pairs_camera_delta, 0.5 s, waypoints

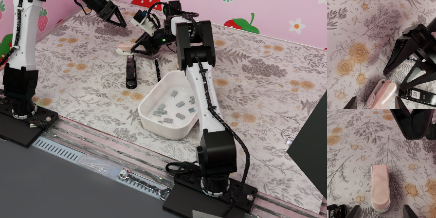R -96 -229 1347, -83 18 52, 29 -65 70, 48. L -153 -310 1349, 73 57 39, 30 25 -92, 44. Camera 795, -2 -73 -69

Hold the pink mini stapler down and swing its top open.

R: position x=+0 y=+0 z=+0 rotation rx=+0.0 ry=+0.1 rz=+0.0 grip=-1 | L: position x=+5 y=+30 z=-6 rotation rx=+15.5 ry=+20.4 rz=+7.0 grip=+1
